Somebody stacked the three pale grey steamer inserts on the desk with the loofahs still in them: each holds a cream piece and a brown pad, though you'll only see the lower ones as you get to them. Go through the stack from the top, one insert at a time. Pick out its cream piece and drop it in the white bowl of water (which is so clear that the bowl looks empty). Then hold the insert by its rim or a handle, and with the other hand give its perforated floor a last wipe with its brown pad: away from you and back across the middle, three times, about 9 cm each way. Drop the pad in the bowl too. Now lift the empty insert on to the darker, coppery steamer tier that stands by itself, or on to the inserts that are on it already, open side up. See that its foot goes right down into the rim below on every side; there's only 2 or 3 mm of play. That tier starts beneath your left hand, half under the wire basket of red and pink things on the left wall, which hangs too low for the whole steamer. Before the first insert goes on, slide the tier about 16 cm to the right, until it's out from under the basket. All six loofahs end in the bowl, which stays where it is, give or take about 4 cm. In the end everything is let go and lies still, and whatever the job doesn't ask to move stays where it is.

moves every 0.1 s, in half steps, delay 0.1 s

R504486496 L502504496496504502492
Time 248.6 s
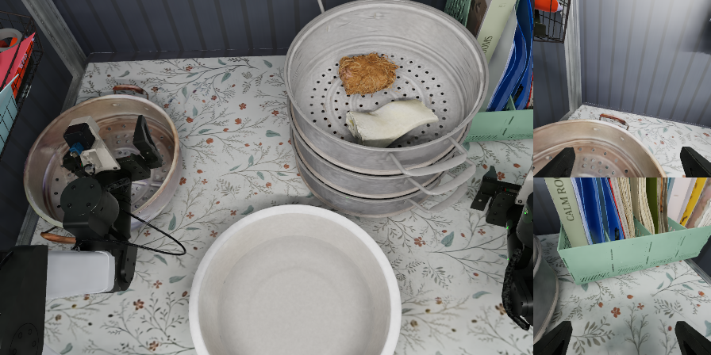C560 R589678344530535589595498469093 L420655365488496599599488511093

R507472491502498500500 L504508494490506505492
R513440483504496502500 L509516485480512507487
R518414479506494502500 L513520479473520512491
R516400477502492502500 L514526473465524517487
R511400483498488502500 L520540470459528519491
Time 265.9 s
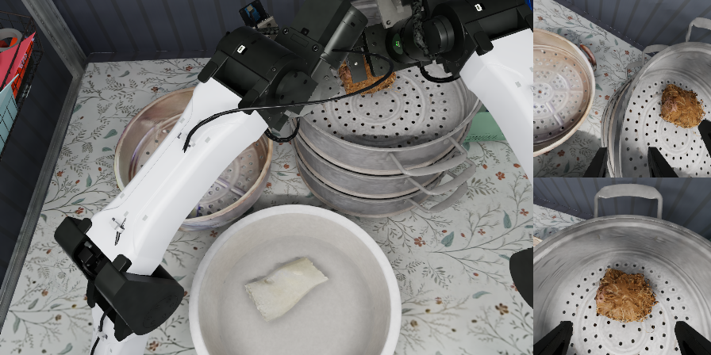C560 R529636379478576561595502532092 L496635361497577564590474535037

R477584540491460493500 L507562520496502504500
R478568522494472496500 L507544520
R481552513496482498500 L505522520
R489550511498490500500 L503508516
R491550515500494500500 L501498510
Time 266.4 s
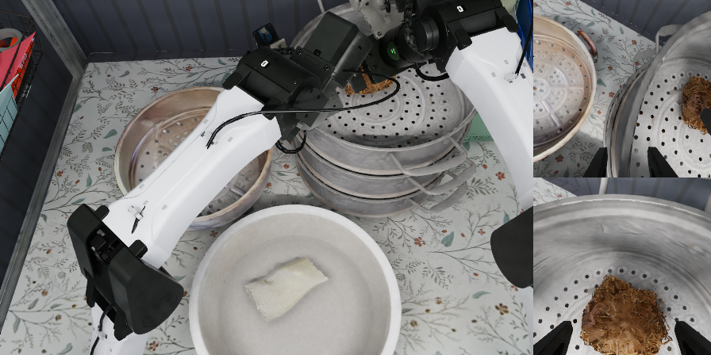C560 R526649384470580553588501548092 L497647363495579561591479536037

R491546517 L500490506
R491528517506496502500 L498488504
R491508517508496503500 L496490502
R493498513506496504500 L496492502
R493486513508496503500 L496494502
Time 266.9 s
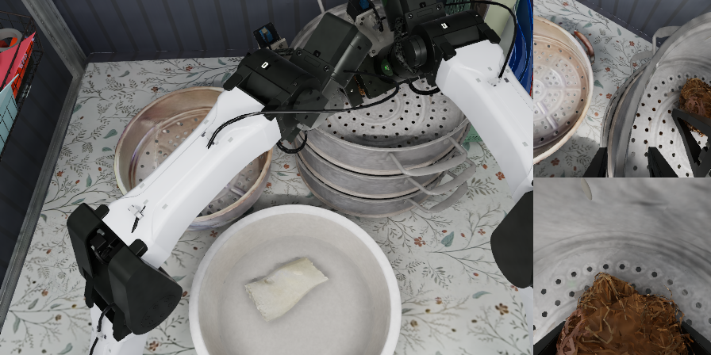C560 R526658385471581551587501548092 L498646363496578562591477535037

R495488508506498504500 L498498502
R494488506504498504500 L498500500
R496490504
R496492504
R498492504
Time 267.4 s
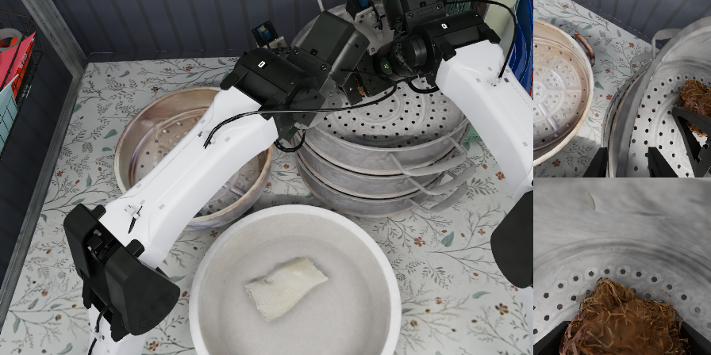C560 R525657386469580551587502549092 L497646364496578562591477534037

R500492504
R500492504
R502494504
R502494504
hold
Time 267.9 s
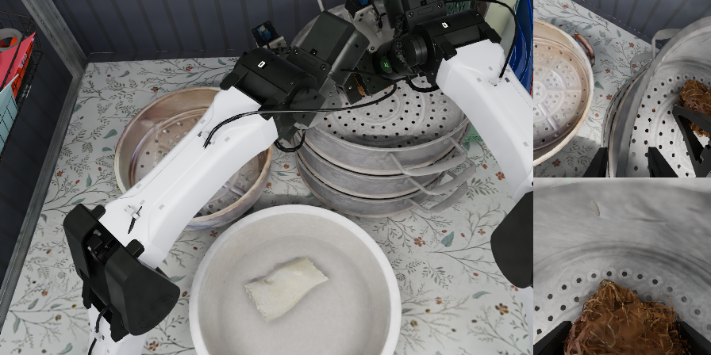C560 R525656386469579552587502550092 L497646364496578562591477534037

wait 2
R500506498
R500506498
R500506498
R500506498
R500504498
R500506498
R500504498
R500504498
R500504498
R500504498
R500504498500500498460 L500500500498500500463
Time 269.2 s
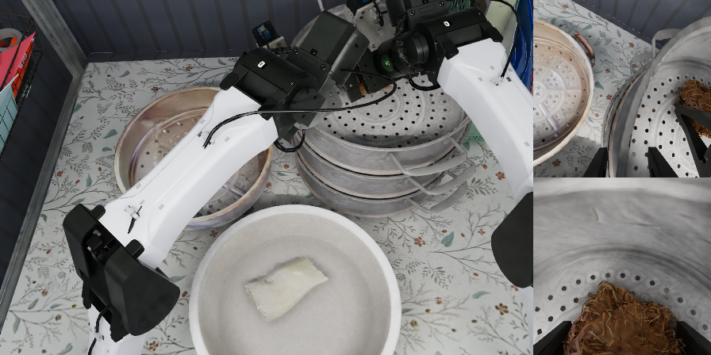C560 R525656387469579553587502549092 L497646364496578562591477534037

R500504498500500498460 L500500500498500500463
R500504498500500498460 L500500500498500500485
R500506500500500498460 L506500500500500498492
R502504500500500498460 L506500500500500498492
R502502500500500500460 L506500500500500498492
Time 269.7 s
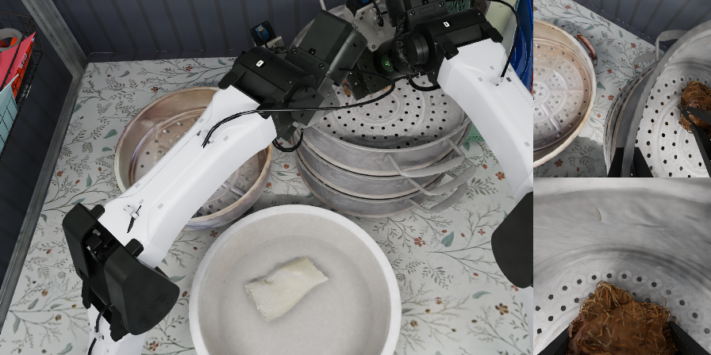C560 R525656387469579553587501550074 L496646364495578562591478535009

L504500502
L504498502
R500494496 L504500502
R501484492500502498490 L504500502
R504484474498506498490
R509484455496508498490
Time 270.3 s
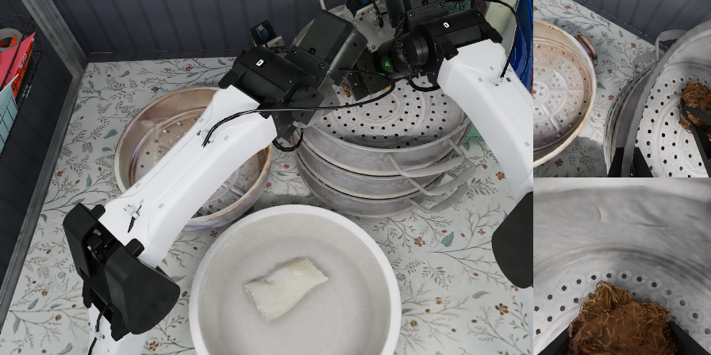C560 R525656386469579553587501549074 L496646364495578562591478535009

R513486431494514498490
R508486419494516498490
R506486417496518500490
R504484419496520500490
R504490442500518502490
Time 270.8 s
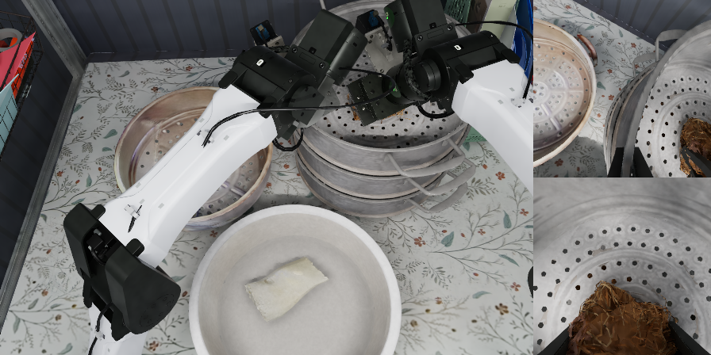C560 R528656371475583550590501544074 L496646364495578562591478535009

R503496464502516502490
R501504488504512504490
R500512502504510504490
R498510504502506502490
R498508504
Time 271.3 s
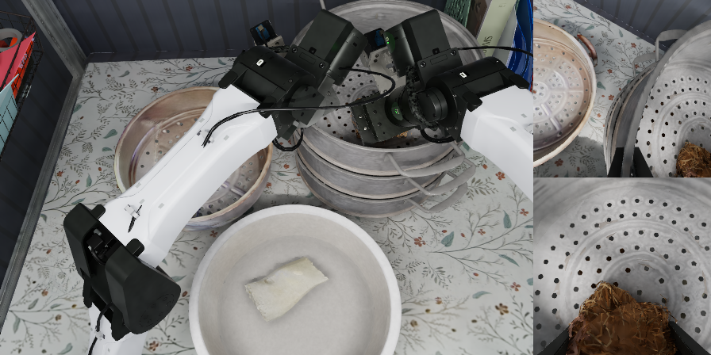C560 R529656364478583552592501538074 L496646364495578562591478535009

R498508504
R498508504
R498508504
R498508502
R498508502
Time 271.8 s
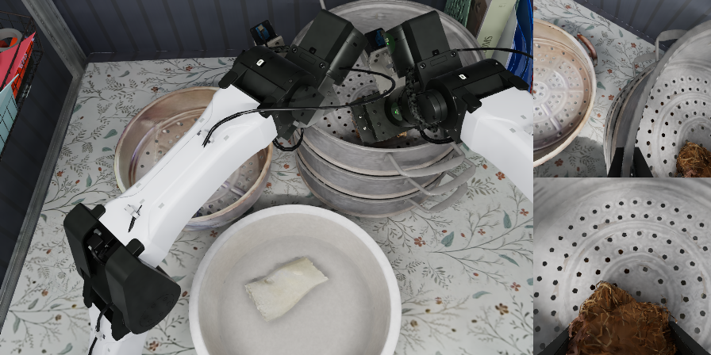C560 R529656364478582552593501537074 L496646364495578562591478535009

R498508502
R498508502
R498508500
R498508500
R498508500
R498508500
R498506500
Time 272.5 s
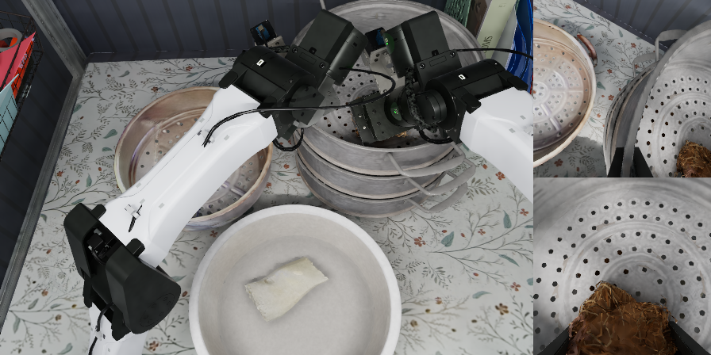C560 R529656364479582553593501536074 L496646364495578562591478535009

R498506498
R498506498
R498504498
R498504498
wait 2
R501502510
R501504520
R502504550502500502490
R507506570502500502490
R508508578502500502490
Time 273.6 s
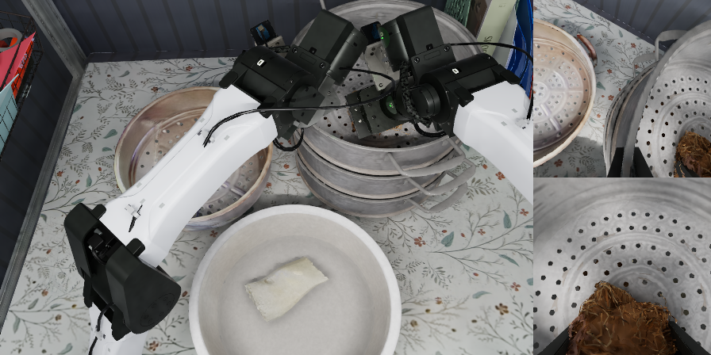C560 R527656371478581555593501537074 L496646364495578562591478535009

R518512583502500502490
R524512580
R526514576500500498490
R524514558
R523514536
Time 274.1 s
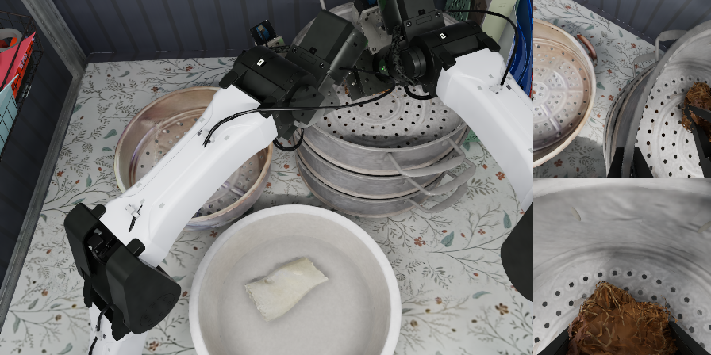C560 R527656389476577559593502536074 L496646364495578562591478535009

R522514500492500497490
R520514470492500497490
R519514434490500495490
R517506408487500493490
R518506388481500491490
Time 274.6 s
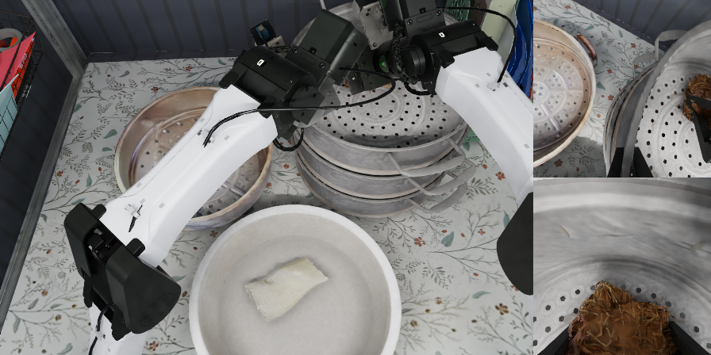C560 R528655387475575561593501537074 L496646364495578562591478535009

R511510381479500491490
R507508381479500493490
R506508385481502493490
R507506403482502495490
R508506421484502495490
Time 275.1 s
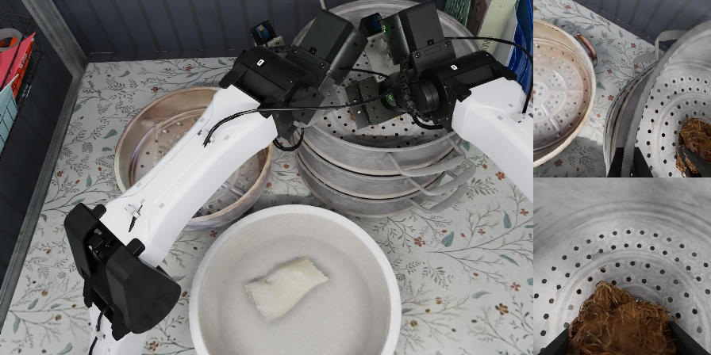C560 R527656370477579557593500537074 L496646364495578562591478535009

R513506463488502497490
R518508493490502497490
R518508527492502499490
R518508557496500498490
R517508573
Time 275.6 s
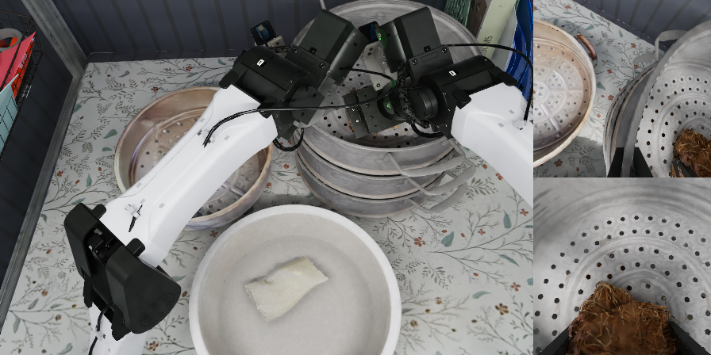C560 R527656370477580555593501537074 L496646364495578562591478535009

R522510577500500500490
R524512576
R525512574500500498490
R524512558
R525514538
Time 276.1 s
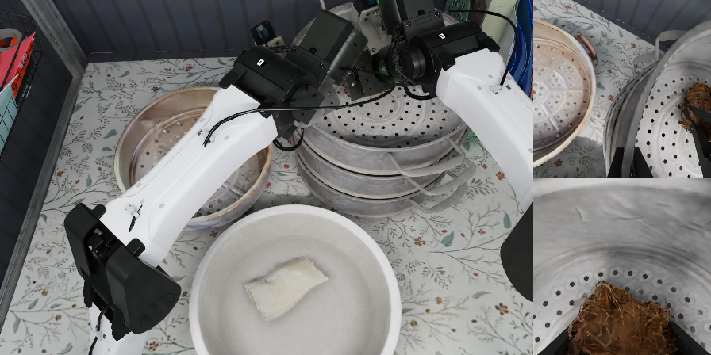C560 R527656389475577559593502537074 L496646364495578562591478535009

R522514498494500496490
R520514470492500495490
R519512434490500495490
R517506408485500493490
R518506386481500491490
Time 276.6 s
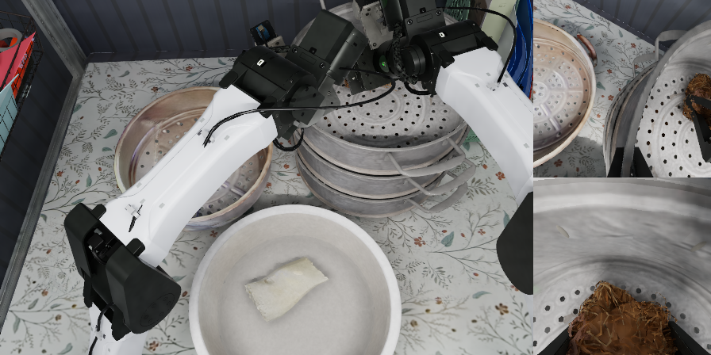C560 R528655387475575561593501537074 L496646364495578562591478535009

R511510379479500491490
R507508381479500493490
R506508385481502493490
R507506405482502495490
R510504421484502495490
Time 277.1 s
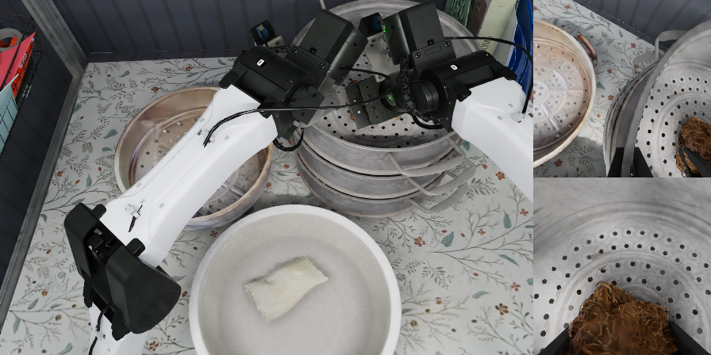C560 R527656370477579557593500537074 L496646364495578562591478535009

R513506465488502497490
R518506497490502497490
R518506531494502496490
R518506559496502498490
R517508575500500500490
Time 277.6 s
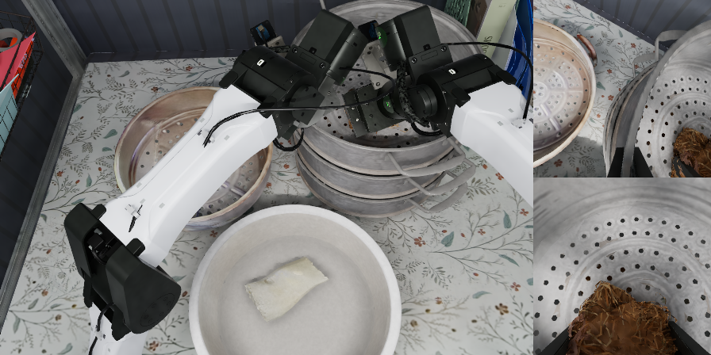C560 R526656372477580555593501537074 L496646364495578562591478535009

R524510580500500500490
R526510580500500500490
R526512578
R524514554498500498490
R522514530
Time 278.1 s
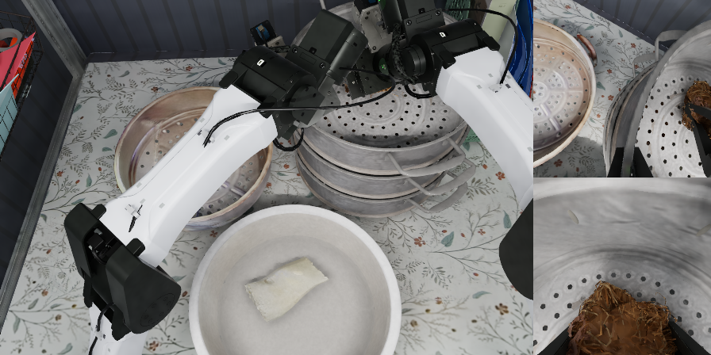C560 R527656390475576560593502536074 L496646364495578562591478535009

R521514484492500495490
R519512459492500495490
R517510429490500495490
R515504403485500493490
R516506391481500491490
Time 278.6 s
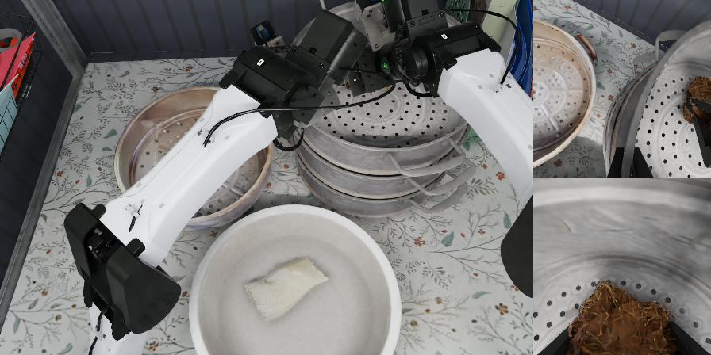C560 R528655386475575561593501537074 L496646364495578562591478535009

R511510409481500491490
R508508419483502493490
R509510425484502495490
R511508425484502495490
R509506425484500495490
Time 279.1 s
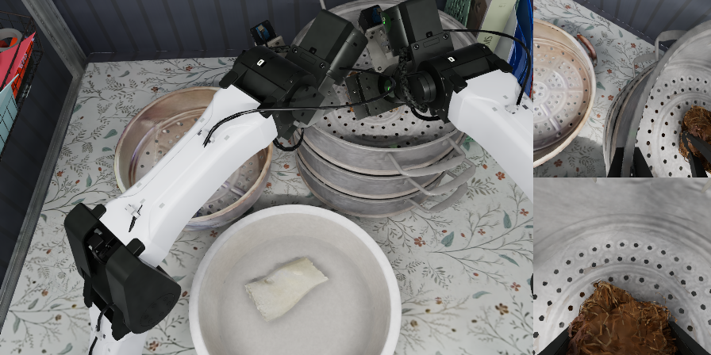C560 R528656375477578559593500536074 L496646364495578562591478535009

R509506435484500495490
R512506439486500495490
R512506443486500495490
R512506443486500495490
R512504445486502495490
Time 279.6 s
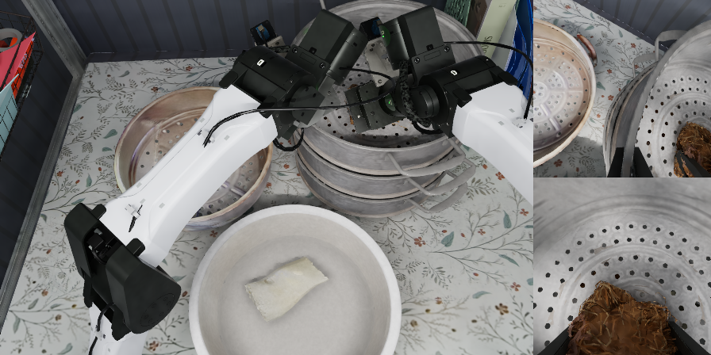C560 R528656370477579557593500537074 L496646364495578562591478535009

R512504449486502497490
R513504453486500497490
R513504455486500497490
R511504457488500497490
R511502459488500497490
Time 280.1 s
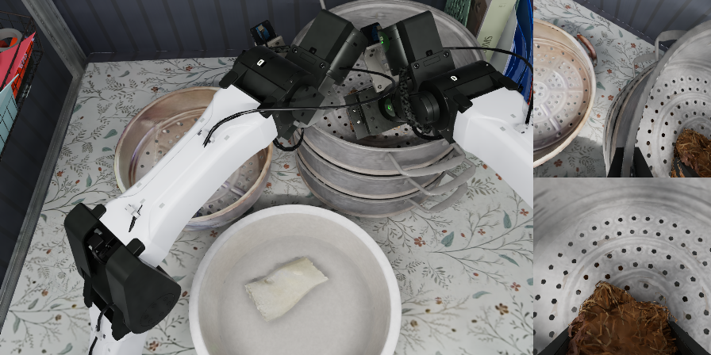C560 R527656368478579557593500536074 L496646364495578562591478535009

R511502461488500497490
R511502463488500497490
R500500500500500500490
R500500500
hold
